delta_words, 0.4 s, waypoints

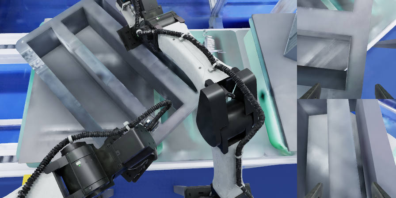R -49 574 459, -41 76 51, 79 1 61, 65. L -28 569 78, 25 92 30, 75 1 -66, 72. Camera 713, 2 93 37, 100 -2 0

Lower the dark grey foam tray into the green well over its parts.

R left 29 down 5 away 11 tipaway 3 ccw 5 tipleft 2 close 1 L right 17 down 11 cw 5 tipright 1 close 1
